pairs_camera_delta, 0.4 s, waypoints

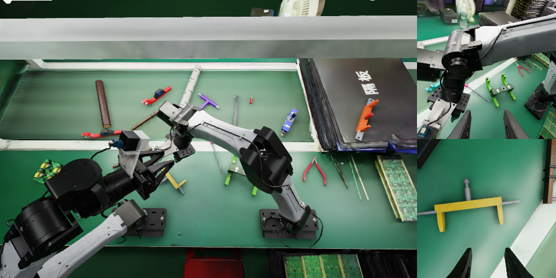R -127 65 725, -35 58 74, -55 -76 33, 40. L -107 50 469, 70 -39 60, 70 51 -49, 39. Camera 773, -2 -38 -92

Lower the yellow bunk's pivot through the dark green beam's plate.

R: position x=-27 y=+5 z=+17 rotation rx=-1.3 ry=-3.9 rz=-3.8 grip=-1 | L: position x=+5 y=-7 z=+1 rotation rx=+1.6 ry=+0.1 rz=-0.1 grip=+1
